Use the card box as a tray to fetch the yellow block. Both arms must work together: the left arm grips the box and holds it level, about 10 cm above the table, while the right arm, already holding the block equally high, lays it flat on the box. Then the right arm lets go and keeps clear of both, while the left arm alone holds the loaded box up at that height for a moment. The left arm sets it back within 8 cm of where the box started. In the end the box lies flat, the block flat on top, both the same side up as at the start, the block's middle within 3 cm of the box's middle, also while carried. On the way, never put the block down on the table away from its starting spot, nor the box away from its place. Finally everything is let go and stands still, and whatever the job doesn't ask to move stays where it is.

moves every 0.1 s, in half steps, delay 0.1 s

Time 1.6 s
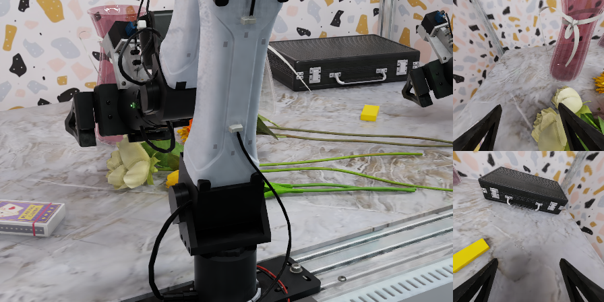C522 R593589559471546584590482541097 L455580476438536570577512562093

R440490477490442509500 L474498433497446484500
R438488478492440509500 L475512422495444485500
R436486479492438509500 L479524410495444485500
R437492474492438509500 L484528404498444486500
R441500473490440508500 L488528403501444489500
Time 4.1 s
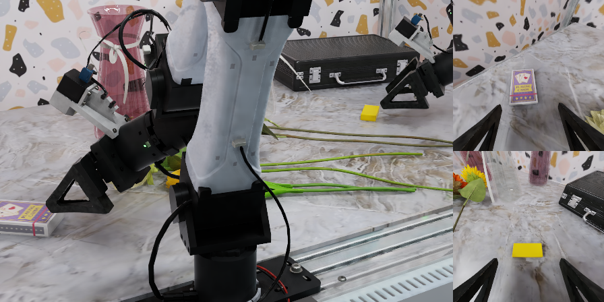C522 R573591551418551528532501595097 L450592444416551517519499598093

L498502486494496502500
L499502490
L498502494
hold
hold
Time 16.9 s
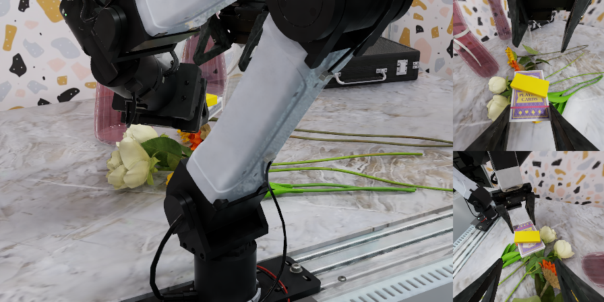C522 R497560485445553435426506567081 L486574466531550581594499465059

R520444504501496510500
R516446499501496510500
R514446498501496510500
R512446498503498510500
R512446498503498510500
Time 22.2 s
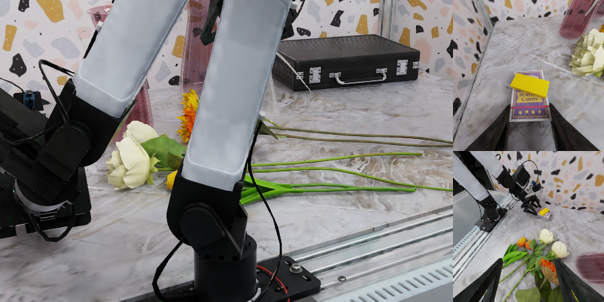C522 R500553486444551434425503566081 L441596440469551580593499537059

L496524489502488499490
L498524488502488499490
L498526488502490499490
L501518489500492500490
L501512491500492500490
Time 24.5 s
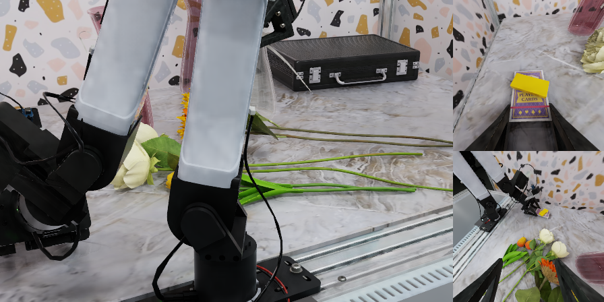C522 R500553486444551434425503566081 L439600438463550578590499543063

L502502499499500498517
hold
L496498501
L496496501
L497488499
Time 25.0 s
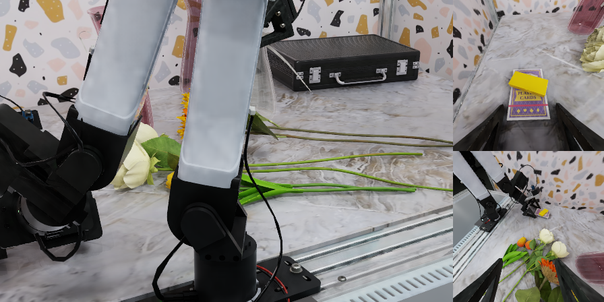C522 R500553486444551434425503566081 L440601438464551578590498543084

L497478497
L501460489
L503446484
L512436477
L524434477501506496500
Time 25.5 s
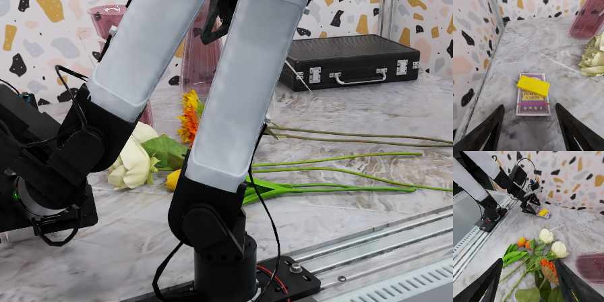C522 R500552486444551434425502566081 L439593435459550577589502546084

L534448481503508491500
L537458486503510489500
L535480497505510488500
L529490505505510490500
L520496510504510494500
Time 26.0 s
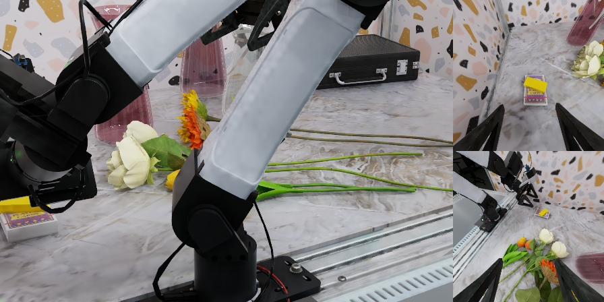C522 R500552486444551434425502566081 L441584430459551576588501547084

L511492509506508498500
L504488507505506503500
L502488508505506503500
L500488506503506503500
L499490504
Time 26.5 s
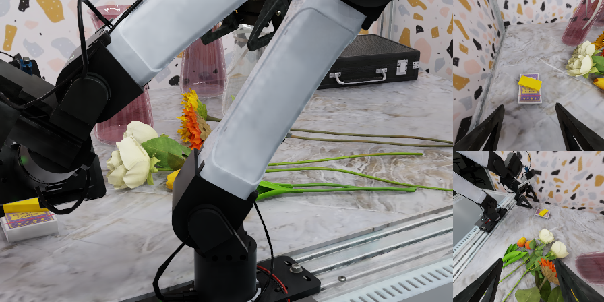C522 R500552486444551434425502566081 L443584431463551577590498545084

L499494503
hold
hold
hold
hold
hold
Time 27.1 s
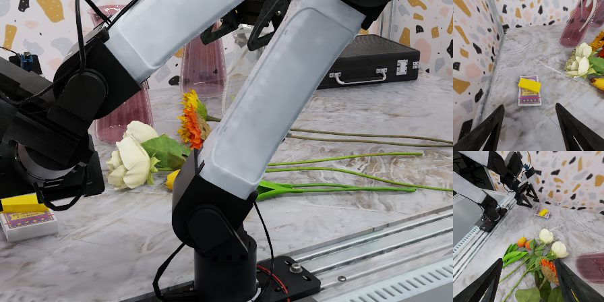C522 R500552486444551434425502566081 L443583431463550578590499543084

hold
hold
hold
hold
hold
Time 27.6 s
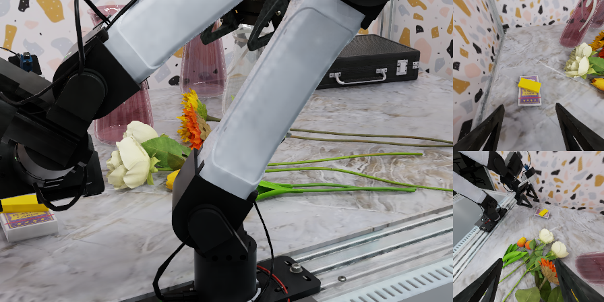C522 R500552486444551434425502566081 L443583431463550578590499543084

hold
hold
hold
hold
hold
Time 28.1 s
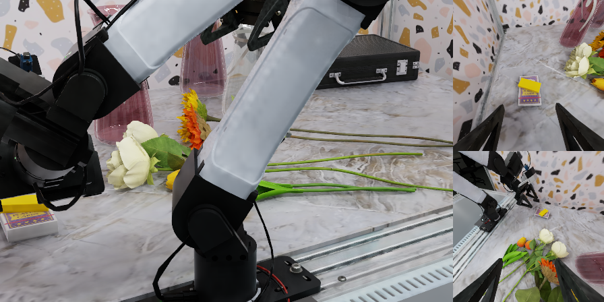C522 R500552486444551434425502566081 L443583431463550578590499543084

hold
hold
hold
hold
hold
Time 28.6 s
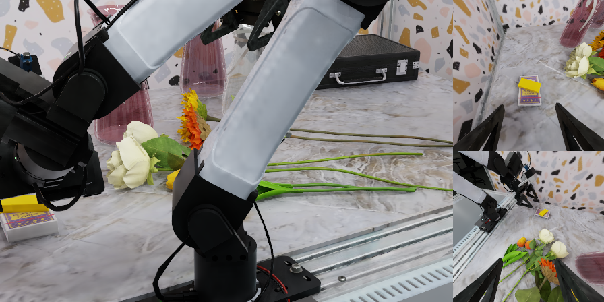C522 R500552486444551434425502566081 L443583431463550578590499543084

done
